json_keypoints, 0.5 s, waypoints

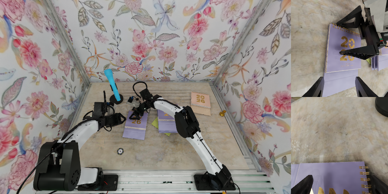R 413 154 28, -11 77 -63, 94 -13 -31, 90. L 326 212 94, 44 -52 -73, -3 -82 57, 50. Camera -61 60 798, 64 0 -77, 0 -100 0
{"right": {"points": [426.0, 61.8, 103.9, 361.6, 160.8, 44.9, 465.0, 146.7, 10.7]}, "left": {"points": [273.0, 274.0, 182.0, 324.9, 183.0, 114.1, 327.0, 240.3, 74.5]}}

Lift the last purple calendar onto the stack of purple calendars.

{"right": {"points": [437.2, 55.0, 130.2, 392.8, 150.6, 62.0, 461.5, 137.1, 38.4]}, "left": {"points": [287.4, 273.4, 175.4, 339.3, 181.8, 108.3, 343.1, 238.4, 69.3]}}
